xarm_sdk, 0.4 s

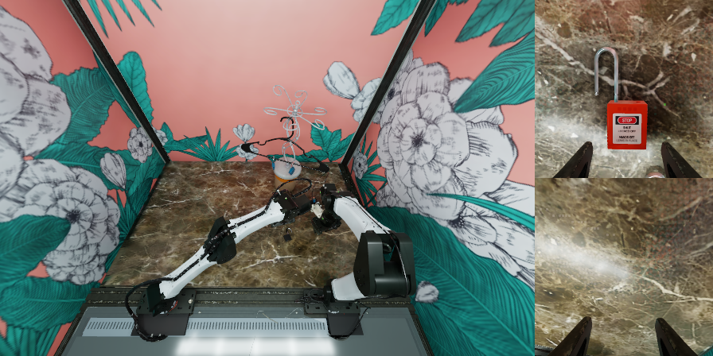R 253 -306 72, -2 -1 -100, 34 -94 0, 55. L 320 -124 41, 34 9 -94, 27 -96 0, 62. Camera -52 -61 799, 64 -1 -77, 0 -100 1
right.set_servo_cartesian([252.7, -305.9, 71.8, 180.0, 1.0, 20.0])
right.set_gripper_position(484)
left.set_servo_cartesian([319.9, -124.4, 40.7, 180.0, -20.8, 15.5])
left.set_gripper_position(545)

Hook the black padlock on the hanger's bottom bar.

right.set_servo_cartesian([252.7, -305.9, 71.7, 180.0, 1.0, 20.0])
right.set_gripper_position(477)
left.set_servo_cartesian([322.3, -123.6, 12.9, 180.2, -20.9, 14.9])
left.set_gripper_position(546)
